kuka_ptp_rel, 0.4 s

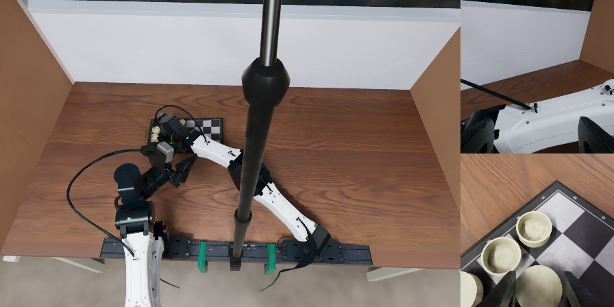R joints 53 158 136 -15 4 5, 438 304 69, 54 59 -60, 73 -68 -1, 29. L joints 12 19 27 -12 50 -4, 204 156 325, 77 -64 -4, -63 -77 10, 58. Camera -196 21 996, 51 1 -86, 3 -100 1

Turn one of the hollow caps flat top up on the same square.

R: PTP_REL {A1 0.07, A2 0.00, A3 0.13, A4 -0.10, A5 0.18, A6 0.05}
R: GRIP(42.3)
